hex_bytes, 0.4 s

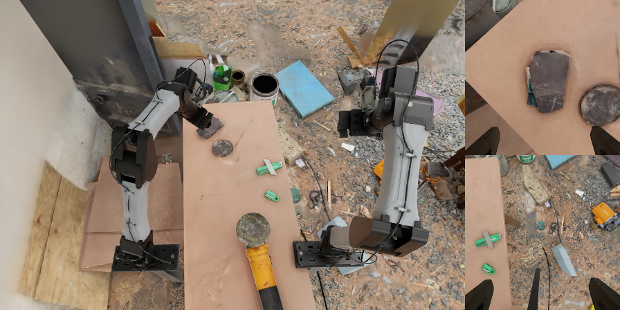R 324 656 450, -1 89 46, 100 1 1, 92. L -145 862 637, 21 94 28, 80 -1 -59, 88. Camera 967, -2 87 49, 100 2 0

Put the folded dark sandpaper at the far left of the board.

80080080080080080000083180C9287C87EF8890CA
